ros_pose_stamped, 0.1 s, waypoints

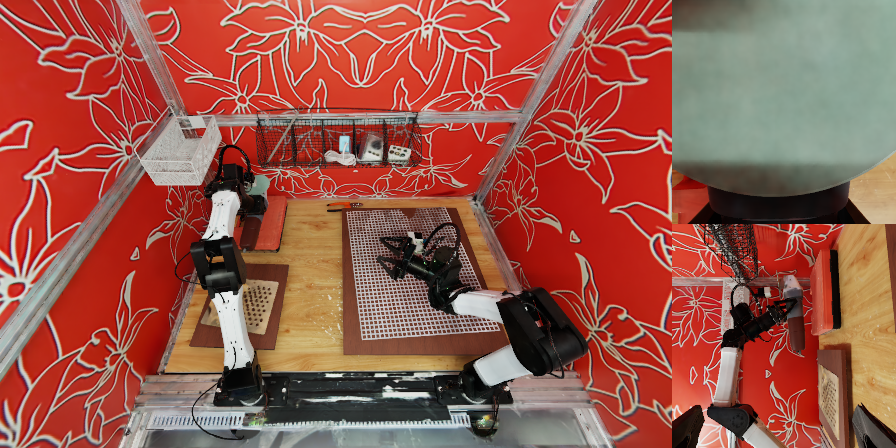R 333 -72 194, 53 85 -3, -3 -1 -100, 92. L 558 365 142, 51 -8 -86, -5 -100 6, 58. Camera -136 63 872, 65 1 -76, 0 -100 -1
right_pose: {position: {x: 0.3335, y: -0.0715, z: 0.1943}, orientation: {x: -0.687, y: 0.206, z: -0.185, w: 0.672}}
right_gripper: {position: 0.0923}
left_pose: {position: {x: 0.5583, y: 0.3651, z: 0.1421}, orientation: {x: 0.964, y: -0.014, z: 0.263, w: 0.036}}
left_gripper: {position: 0.0575}

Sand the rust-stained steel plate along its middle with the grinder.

right_pose: {position: {x: 0.3342, y: -0.0720, z: 0.1938}, orientation: {x: -0.686, y: 0.205, z: -0.186, w: 0.673}}
right_gripper: {position: 0.0922}
left_pose: {position: {x: 0.5432, y: 0.3097, z: 0.1607}, orientation: {x: 0.951, y: 0.010, z: 0.269, w: 0.154}}
left_gripper: {position: 0.0176}
